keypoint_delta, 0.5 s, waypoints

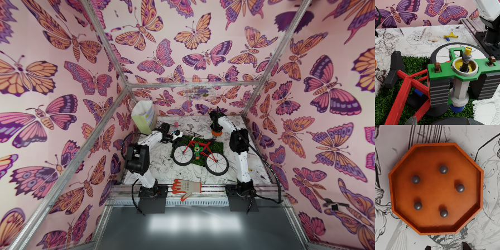R 259 816 599, 19 96 20, 72 0 -70, 23. L -31 684 401, 96 25 -14, -15 0 -99, 41. Camera 883, -1 77 64, 100 2 0

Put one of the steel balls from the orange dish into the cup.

R503522504500498500494499507 L500500500501500505499500496
